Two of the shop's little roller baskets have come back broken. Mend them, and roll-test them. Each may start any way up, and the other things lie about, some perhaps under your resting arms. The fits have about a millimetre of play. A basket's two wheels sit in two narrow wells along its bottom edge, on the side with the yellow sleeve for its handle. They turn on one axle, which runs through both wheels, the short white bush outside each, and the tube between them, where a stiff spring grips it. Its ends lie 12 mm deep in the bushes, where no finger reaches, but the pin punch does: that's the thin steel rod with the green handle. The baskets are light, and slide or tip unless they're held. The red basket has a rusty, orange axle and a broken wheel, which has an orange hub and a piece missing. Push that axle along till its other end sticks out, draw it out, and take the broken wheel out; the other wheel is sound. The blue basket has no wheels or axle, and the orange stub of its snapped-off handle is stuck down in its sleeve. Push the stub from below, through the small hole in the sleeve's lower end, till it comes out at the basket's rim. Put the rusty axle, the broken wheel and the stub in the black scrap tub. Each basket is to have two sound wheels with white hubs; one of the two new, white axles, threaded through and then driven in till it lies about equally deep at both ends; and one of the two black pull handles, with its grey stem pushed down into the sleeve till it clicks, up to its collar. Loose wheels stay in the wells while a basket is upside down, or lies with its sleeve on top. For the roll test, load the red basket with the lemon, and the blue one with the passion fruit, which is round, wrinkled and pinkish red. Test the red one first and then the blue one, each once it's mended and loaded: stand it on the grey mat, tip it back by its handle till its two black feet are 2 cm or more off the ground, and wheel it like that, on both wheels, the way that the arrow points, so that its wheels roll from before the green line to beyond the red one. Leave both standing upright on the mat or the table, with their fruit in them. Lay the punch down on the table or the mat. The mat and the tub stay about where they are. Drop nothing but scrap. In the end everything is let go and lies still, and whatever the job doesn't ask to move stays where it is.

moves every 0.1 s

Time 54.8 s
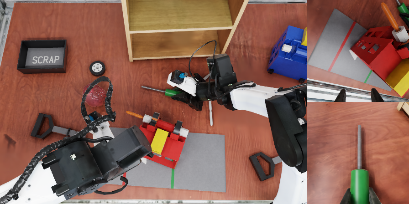C568 R514711344425562520524498597022 L481674287520593530583468546032

R502504497 L517475525490487472500
R502503497 L518475528491487472500
R501503497 L519477531492487472500
R501504497 L519479535492488473500
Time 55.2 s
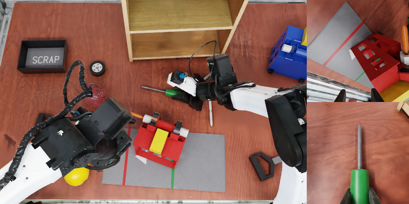C568 R514711344424562520524498597021 L478676292528594518567468567032

R501503497 L518480539493488473500
R502503497 L518481543494488473500
R502503497 L521476535501493477500
R501503497 L521474535503495479500
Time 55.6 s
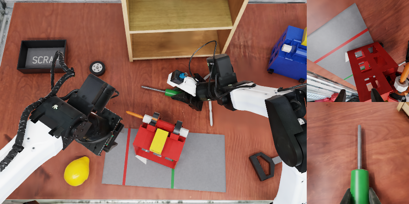C568 R514711344424562520524498597021 L477680299537593507550474582032

R501503497 L521473536505496481500
R501503498 L518474539505495482500
R501503498 L516475539506495483500
R501503498 L517473533509497485500
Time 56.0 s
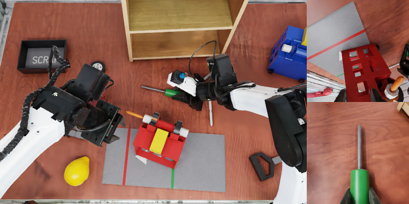C568 R514711344424562520524498597021 L477682304543590502542477588032

R501503498 L517472531510498486500
R502503498 L516472530510498487500
R502503498 L515473532510498487500
R501503498 L514474532510498487500
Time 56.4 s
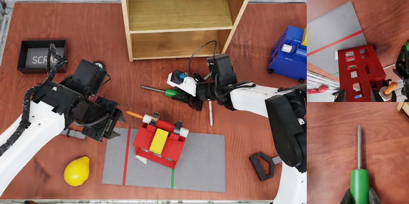C568 R514711344424562520524498597021 L477683306547588501538479590032

R500502498 L514474532510498488500
R501502499 L514473531511498488500
R501502499 L515472528512499489500
R501502499 L514472525513500490500
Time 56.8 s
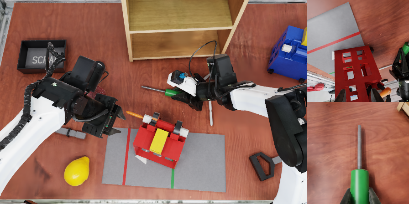C568 R514711344424562520524498597021 L477683308549587500535480592032

R500502499 L514472524513501491500
R501502499 L514472524513501491500
R501502499 L514472524513501491500
R501502499 L512476521512500492500
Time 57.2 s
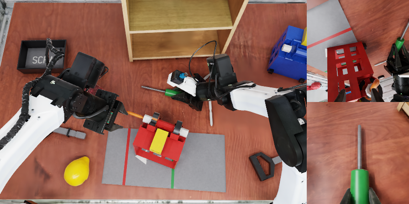C568 R514711344424562520524498597021 L479680311553585504534474590032

R500502499 L508484515509500495500
R500502499 L504490508506500497500
R501502499 L502491505504500498500
R501502499 L501493502
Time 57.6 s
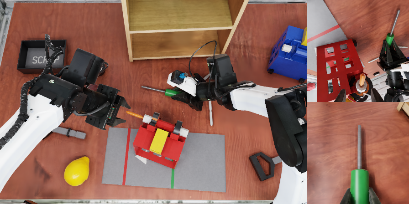C568 R514711344424562520524498597021 L481678314555583508533469589032

R501502499 L500495501
R500502499 L499498500
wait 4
L503504500
L506507500
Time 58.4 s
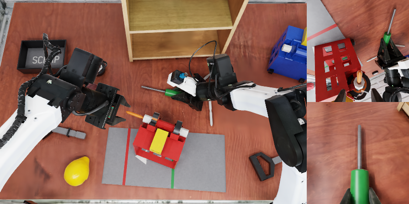C568 R514711344424562520524498597022 L481676315556582510533467588032

R501501499499500499524 L508509500500501500500
R501501499499500499524 L509513501
R501502499499500499521 L510517499
R499501498 L511521498498501501500
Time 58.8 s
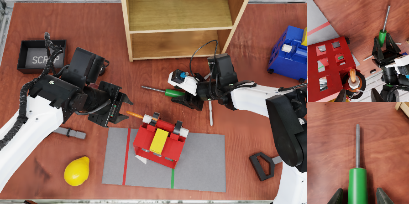C568 R515711344425562521525499597044 L483676316558581513532463587032

R499501498 L510524498
R499501497 L510526498497501501500
R504494496 L508523498
R508488495 L506521497
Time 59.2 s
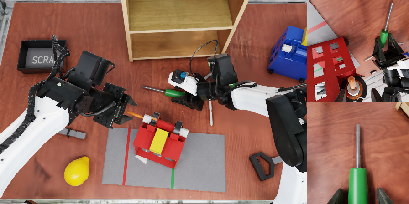C568 R515711344425563520525500597044 L485679316559580512532463587032

R511484495 L505518497
R511480495 L504518496498500502500
R510477498 L503518496497500502500
R508475501503500502500 L502518495497500503500
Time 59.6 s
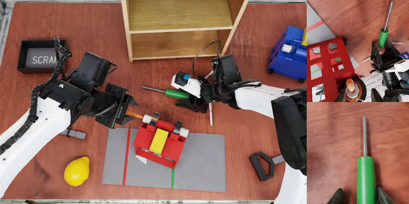C568 R518711341426566516524503597045 L486679317559580513532462587032

R506473504505500502500 L502517496497500503500
R504470506506500503500 L502518496497501503500
R503468508507500503500 L502518496497501503500
R502466510509500504500 L501518496497501503500
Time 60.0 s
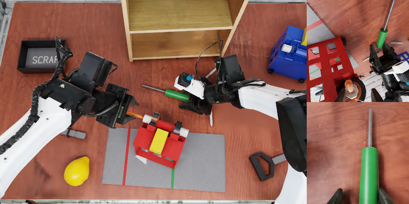C568 R521711338428568513524507597045 L487680317559579513532462587032

R500467512510500505500 L501518495497501503500
R498467514511500505500 L501517495497501503500
R496467515512499506500 L501517495497500503500
R495467516512499506500 L500515496497500503500
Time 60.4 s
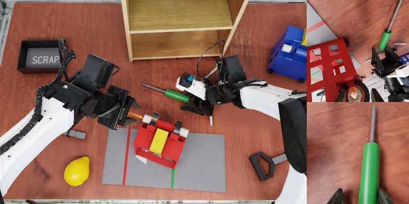C568 R522711337429569512525509596045 L488682316559580511533464587032

R495467516512499506500 L499509498
R495467516512499506500 L499503501
R494468517512499506500
R493470516512499506500
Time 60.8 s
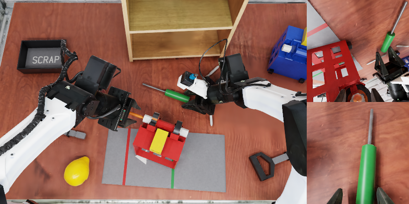C568 R523707338428568514525506597045 L487684316558581511533465588032

R492477514510499505500
R493485511507499504500
R495492507504499503500
R496495504502499502500
